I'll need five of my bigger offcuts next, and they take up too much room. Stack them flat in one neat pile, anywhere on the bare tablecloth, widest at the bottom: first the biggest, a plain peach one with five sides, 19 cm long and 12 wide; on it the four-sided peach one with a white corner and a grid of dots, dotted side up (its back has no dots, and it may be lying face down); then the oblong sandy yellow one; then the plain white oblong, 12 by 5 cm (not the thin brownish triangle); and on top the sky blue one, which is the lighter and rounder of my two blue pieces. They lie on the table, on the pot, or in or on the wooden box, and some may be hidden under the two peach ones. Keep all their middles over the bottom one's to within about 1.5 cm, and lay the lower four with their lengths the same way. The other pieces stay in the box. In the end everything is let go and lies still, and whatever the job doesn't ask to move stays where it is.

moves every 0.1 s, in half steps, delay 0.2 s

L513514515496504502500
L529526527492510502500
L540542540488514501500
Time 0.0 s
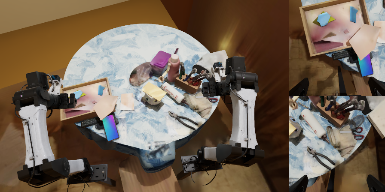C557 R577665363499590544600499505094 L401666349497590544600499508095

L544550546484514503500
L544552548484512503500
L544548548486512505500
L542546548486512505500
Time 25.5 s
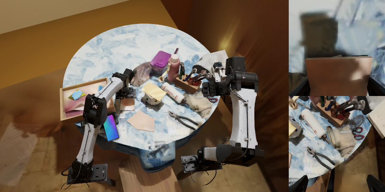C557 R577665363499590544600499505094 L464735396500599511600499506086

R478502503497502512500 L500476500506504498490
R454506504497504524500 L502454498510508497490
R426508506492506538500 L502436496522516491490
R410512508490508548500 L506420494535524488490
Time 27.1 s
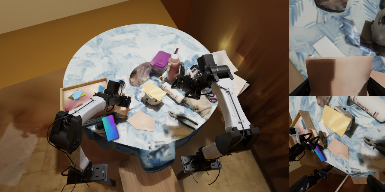C557 R533671367443580518577560479094 L462716382530581551592488463086

R406498507456508540500 L534382498568542471490
R406496507456508538500 L532378496568542471490
R406492507454506536500 L532376492570544471490
R406488505454504534500 L531374488570544471490
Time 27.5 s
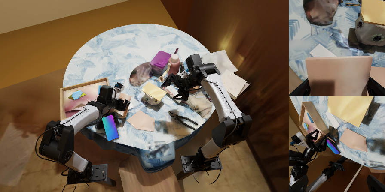C557 R520674368431572503566565462094 L463710378545566559585489448086

R408488505452504532500 L531374484570544471490
R410490506450504530500 L529372479571544472490
R410492504449502527500 L527372473571546474490
R412490504447500525500 L524372469573546474490
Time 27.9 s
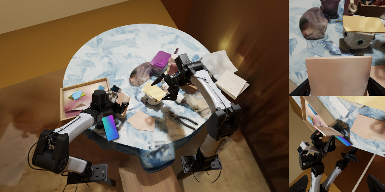C557 R508675369423563491557563448094 L463704375558551563576492436086

R412490502447498523500 L522370465573546474490
R414490500445498521500 L520372461575546474490
R416492498443496519500 L518374457573546476490
R420492498443496517500 L516378455571544478490
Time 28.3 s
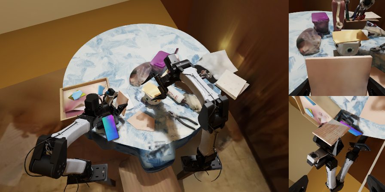C557 R493676370417550476551552431094 L463696370573529561564499423086

R442490497455496514500 L516392461561536485490
R452490494459496510500 L516412469549526490490
R456488494462496508500 L515430475536520494490
R456490494464496508500 L511444481530514495490
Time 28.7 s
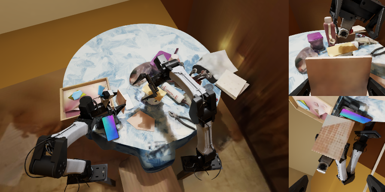C557 R483677371415539465549539422094 L463687367582512555555509417086

R462498490466496506500 L509450482526512497490
R469500488468496504500 L507452484524510497490
R472496495474496505500 L507454486524508497490
R474494497476496505500 L507456486524508497490
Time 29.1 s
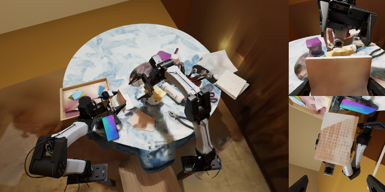C557 R478677371414532460550529418094 L464686367584510553552511416086

R476496495476494505500 L507456486524508497490
R476498491476494503500 L507456486522508497490
R477500489476494503500 L507456486522508497490
R485500487478496503500 L507456488522508497490
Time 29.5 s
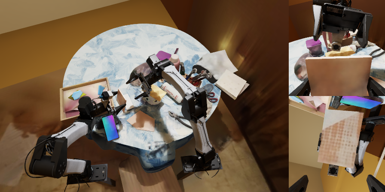C557 R475677373414528458550527417094 L464686366584509554552512416086

R491498488482496501500 L507456488522508497490
R494498492486498501500 L507456486522508497490
R494500492488498501500 L507458486522508497490
R494502492488498501500 L507458486522508497490
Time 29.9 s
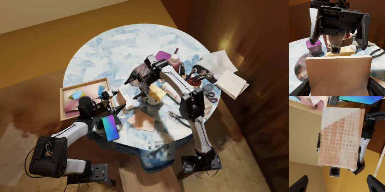C557 R473676372414526455550523417094 L464686366584509554552512416086

R497502490488498501500 L507458488522508497490
R497502490488496501500 L507458488520508497490
R497504490490496502500 L507458488520508497490
R497502490490496502500 L507458488520508499490
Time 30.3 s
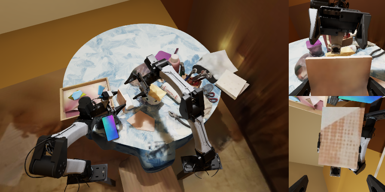C557 R473676372414526455550522416094 L464686366584508554552512416086

R496502492492498502500 L507458488520508499490
R494502492492498504500 L507458488520508497490
R494502492492498504500 L507458488520508497490
R497500490492496502500 L507458488520508497490
